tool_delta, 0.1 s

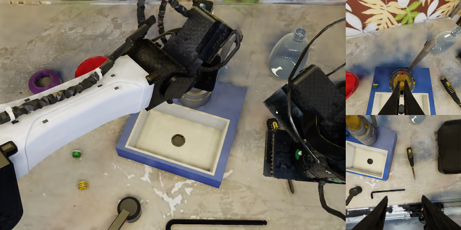R 189 498 194, 3 94 34, 100 0 -8, 65. L 49 538 413, 22 71 67, 95 -1 -31, 8. Camera 696, 0 88 48, 100 0 0

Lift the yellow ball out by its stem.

R500500500500500500501 L506500494499502500492
